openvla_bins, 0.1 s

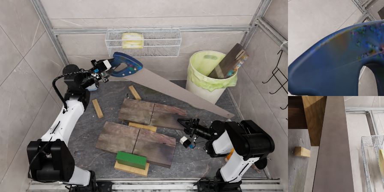R 189 137 829, -88 -36 32, -2 -65 -76, 19. L -123 -145 676, 81 -55 21, 52 84 16, 27. Camera 876, -2 -64 -77

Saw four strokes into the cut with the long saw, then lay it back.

128 128 129 123 128 130 0 117 129 125 126 140 120 0
